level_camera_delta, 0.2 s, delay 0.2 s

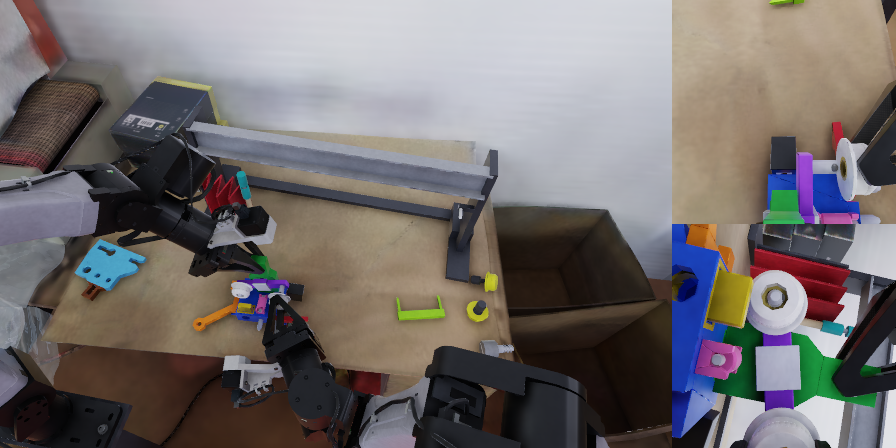R -87 604 271, -38 5 92, -22 -97 -4, 29. L -123 565 328, 71 70 -8, -13 2 -99, 14. Camera 673, 0 81 58, 100 0 0

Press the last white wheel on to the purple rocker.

R504500506500503500487 L484523489493499511486
